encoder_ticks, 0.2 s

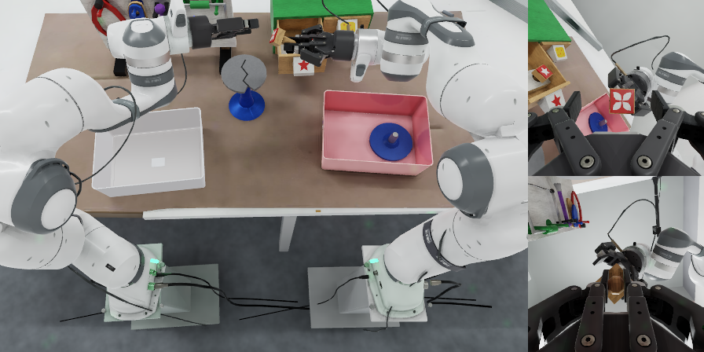R joints 27 -6 -17 -131 97 103 63, 498 -72 329, 8 100 -2, -98 8 16, 20. L joints -39 -10 10 -125 -99 130 62, 521 18 366, 26 -96 -14, -55 -27 79, 80. Camera -192 -12 1110, 38 1 -92, 0 -100 -1
2352,1985,1850,563,3155,3215,2766,20,1610,1930,2165,623,927,3525,2754,80

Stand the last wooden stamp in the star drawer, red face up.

2351,2005,1846,570,3185,3222,2751,0,1597,1967,2151,641,882,3541,2800,79
